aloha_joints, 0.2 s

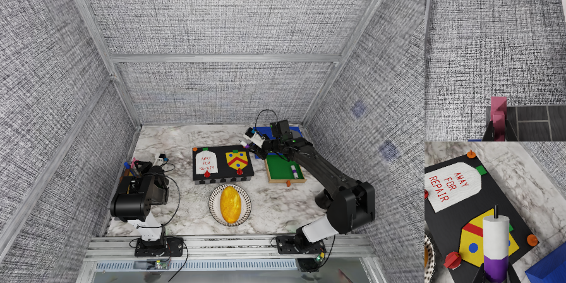R joints 18 90 75 -34 -26 -36, 368 -106 227, 44 59 -67, 86 -48 14, 19. L joints 1 97 18 77 -52 92, 330 438 159, 60 80 -1, -3 1 -100, 10. Camera -133 81 889, 63 -1 -77, -1 -100 0
[0.012, 1.691, 0.317, 1.344, -0.912, 1.598, 0.11, 0.317, 1.570, 1.312, -0.600, -0.456, -0.629, 0.20]

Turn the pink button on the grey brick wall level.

[0.008, 1.719, 0.315, 1.395, -0.890, 1.595, 0.10, 0.317, 1.570, 1.312, -0.600, -0.456, -0.629, 0.00]
